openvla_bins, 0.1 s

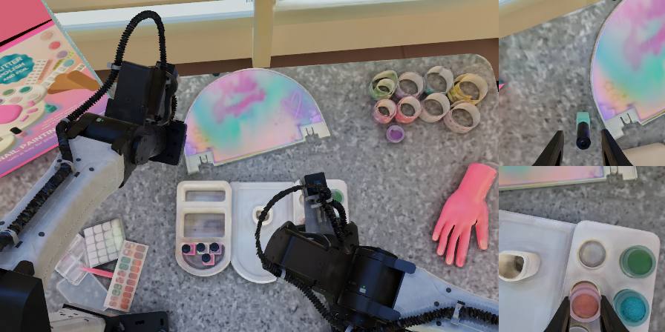R 100 100 755, -9 -26 96, 98 -18 5, 27. L -143 -50 786, 8 -10 99, 97 22 -6, 36. Camera 815, 0 -25 -97

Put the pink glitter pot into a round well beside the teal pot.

128 128 128 128 128 128 58 128 128 128 127 128 128 99
